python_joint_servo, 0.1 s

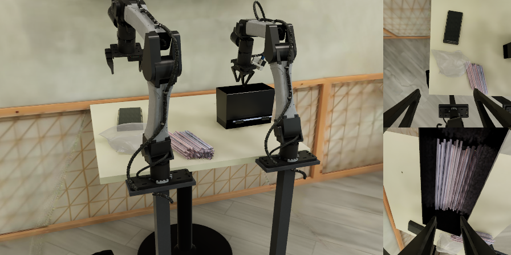R joints 1 110 110 -78 1 78, 407 -232 198, 20 -2 -98, -96 -21 -19, 45. L joints 13 77 99 -84 6 11, 275 275 317, 46 0 -89, 0 -100 1, 93. Camera -1004 455 613, 88 -29 -37, -31 -95 0
right.servo_j([0.009, 1.927, 1.919, -1.357, 0.021, 1.361])
right.gripper.move(0.045)
left.servo_j([0.221, 1.348, 1.720, -1.472, 0.103, 0.194])
left.gripper.move(0.093)

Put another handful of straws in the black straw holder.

right.servo_j([0.187, 1.777, 1.746, -1.359, 0.034, 1.193])
